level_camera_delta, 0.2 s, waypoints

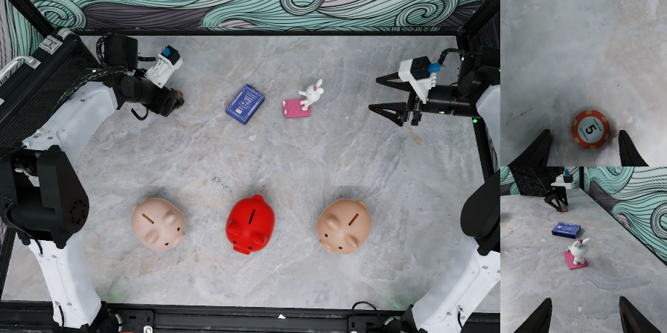R 264 633 355, -89 34 31, 33 0 94, 63. L -226 737 417, 29 87 40, 80 1 -59, 65. Camera 758, -2 96 29, 100 2 0

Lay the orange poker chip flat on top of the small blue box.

R500500500500500500501 L502515497497499500499
